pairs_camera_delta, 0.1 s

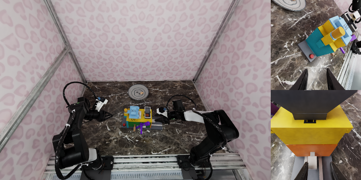R 157 209 876, -88 25 41, 7 -77 63, 35. L -173 171 788, 78 18 60, 60 7 -80, 35. Camera 874, 0 -66 -75

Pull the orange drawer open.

R: position x=-7 y=+13 z=+9 rotation rx=-1.3 ry=+1.9 rz=-0.2 grip=+1 | L: position x=+0 y=+0 z=+0 rotation rx=+0.1 ry=+0.0 rz=+0.0 grip=+1
